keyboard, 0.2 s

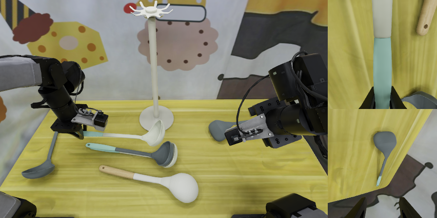R 253 363 273, 7 83 55, -35 -50 79, 49. L -271 471 311, 8 99 -7, -12 -6 -99, 20. Camera 552, 0 75 67, 100 0 0

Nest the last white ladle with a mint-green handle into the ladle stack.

R> z2 L> a1 f7 e1 x20
